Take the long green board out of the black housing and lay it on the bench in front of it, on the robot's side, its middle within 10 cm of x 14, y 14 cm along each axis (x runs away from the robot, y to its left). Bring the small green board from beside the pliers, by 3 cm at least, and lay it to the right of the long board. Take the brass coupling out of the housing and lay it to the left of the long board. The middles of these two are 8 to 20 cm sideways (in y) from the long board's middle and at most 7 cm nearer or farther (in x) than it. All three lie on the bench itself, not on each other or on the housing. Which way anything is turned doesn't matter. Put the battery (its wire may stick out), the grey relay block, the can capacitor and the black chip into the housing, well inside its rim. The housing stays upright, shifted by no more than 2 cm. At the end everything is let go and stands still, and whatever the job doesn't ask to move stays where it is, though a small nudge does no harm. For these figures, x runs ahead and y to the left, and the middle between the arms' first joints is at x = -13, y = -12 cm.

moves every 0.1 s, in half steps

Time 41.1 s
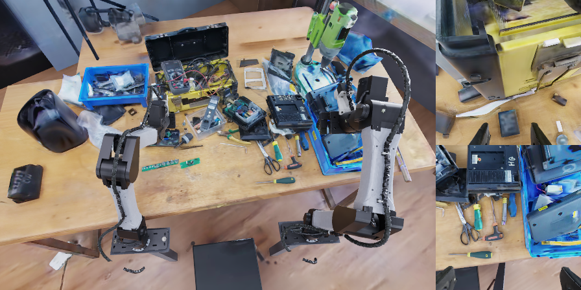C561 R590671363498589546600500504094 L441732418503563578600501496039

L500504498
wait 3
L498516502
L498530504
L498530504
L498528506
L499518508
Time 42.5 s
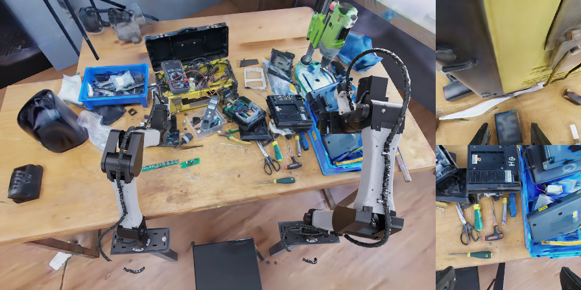C561 R590671363498589546600500504094 L442741420502564577600501496039

L500514504
L500514504
L498508502
hold
hold
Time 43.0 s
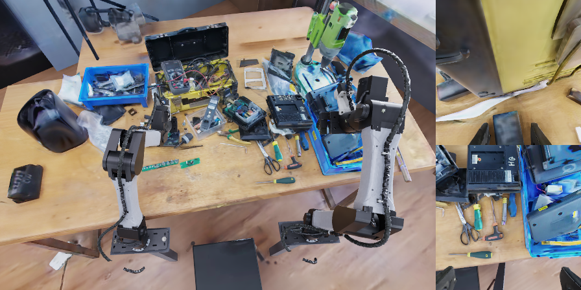C561 R590671363498589546600500504094 L442743420502564577600501496039

hold
L498500500502500500495
L498500500502500500495
L498502498500500500490
L498504496500500500490
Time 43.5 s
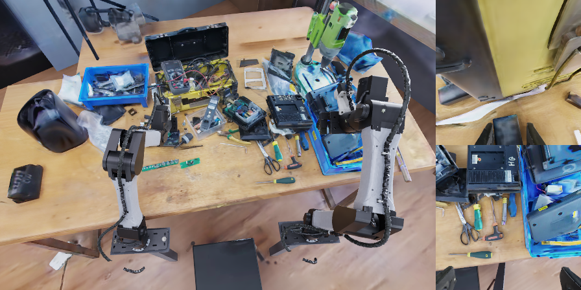C561 R590671363498589546600500504094 L442742421503563578600501496029

L496506496498500500490
L498506496498500500490
L498506494498500500490
L498506494498500500490
L498506494498500500495
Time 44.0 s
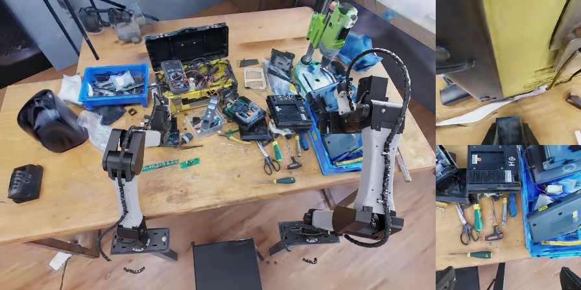C561 R590671363498589546600500504094 L442742421503562579600501496023

L498506494496500500495
L500506494496500500495
L500506494496500500505
L498506494
L498506496
L500506496
L500506496
L500506496
L500506496
L500506496
L498506496
L500506496
L500506496
L498506496
L498504496
L500504496
L500502498
hold
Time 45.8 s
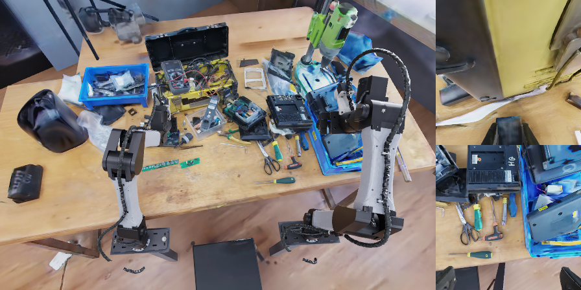C561 R590671363498589546600500504094 L442742421503562579600501496023

L500504498
L504494498
L510486499
L516476501
L520468503
L526446506
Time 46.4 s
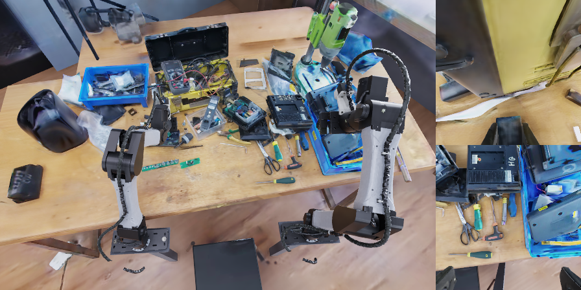C561 R590671363498589546600500504094 L442742420502565576600501496023

L533424511
L532392500506508498500
L528360498510516499500
L519356483514528497500
L522364474516542495500
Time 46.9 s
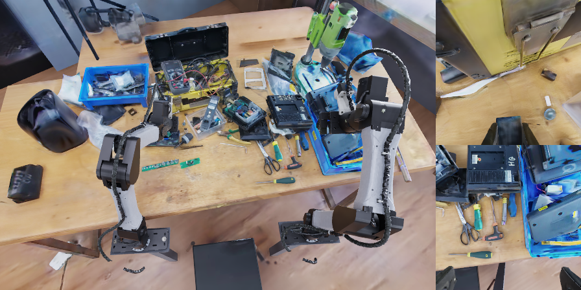C561 R590671363498589546600500504094 L445733412507573568599501488023

L519398459514550495500
L516434445508554499500
L521458439504558500500
L526460442506560500500
L526452470514548499500
